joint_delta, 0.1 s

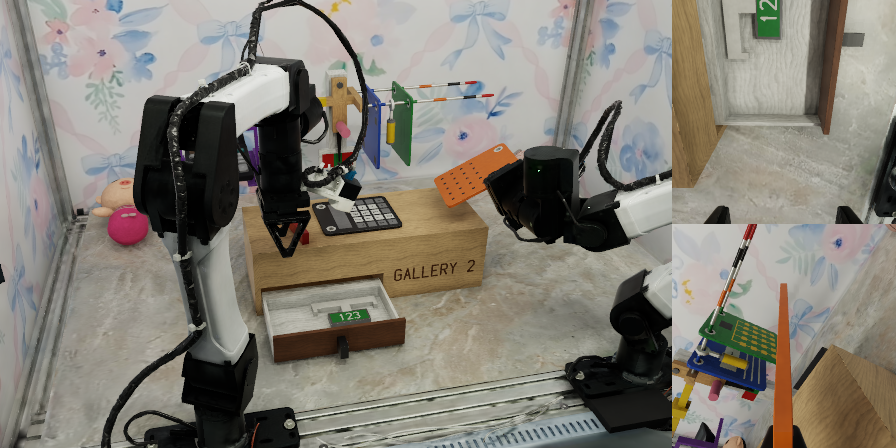R joints 50 52 18 25 50 68, 278 -182 221, 100 -1 -10, -9 -47 -88, 5. L joints -30 83 81 -87 0 58, 205 188 194, 0 0 -100, -100 -2 0, 52. Camera -658 297 701, 85 -19 -49, -21 -98 0

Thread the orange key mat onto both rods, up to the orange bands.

R397438534415358330495 L500500500500500500501
